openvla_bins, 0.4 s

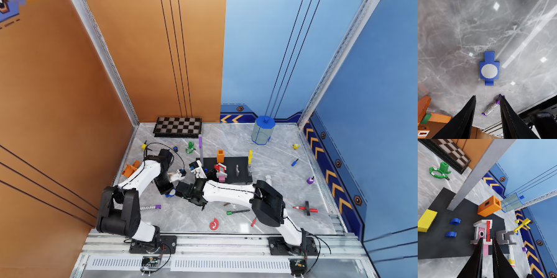R 19 160 843, 32 -44 84, 71 -47 -52, 14. L -216 254 872, -4 66 75, 55 64 -54, 40. Camera 897, -1 -64 -77

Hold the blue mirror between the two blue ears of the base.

128 128 129 128 129 128 36 128 129 130 128 128 128 111
